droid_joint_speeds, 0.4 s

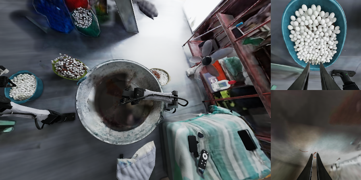R joints 76 116 104 -79 -1 -21, 90 -121 122, -3 0 -100, 99 12 -3, 7. L joints 45 112 103 -82 0 40, 260 758 144, 0 1 -100, 9 -100 -1, 23. Camera 0 0 850, 24 -21 -95, -10 -98 19

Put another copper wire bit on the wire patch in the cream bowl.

[0.00, -0.01, 0.06, -0.05, 0.01, 0.00, 0.95, 0.00, 0.00, 0.00, 0.00, 0.00, 0.00, 0.75]
